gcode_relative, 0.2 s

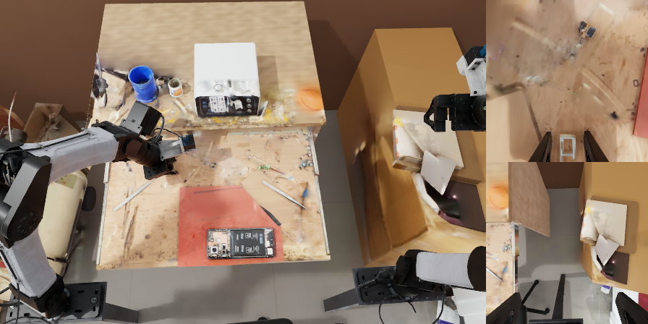R 277 -448 298, 44 -1 -90, -2 -100 0, 95. L 330 145 15, 12 -43 -89, -98 -19 -4, 33. Camera -88 9 885, 44 -5 -90, -6 -100 3

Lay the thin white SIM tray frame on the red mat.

T2 G91 G1 X0.6 Y-0.6 Z0.4 A0.1 B-0.3 C0.1 S32.7
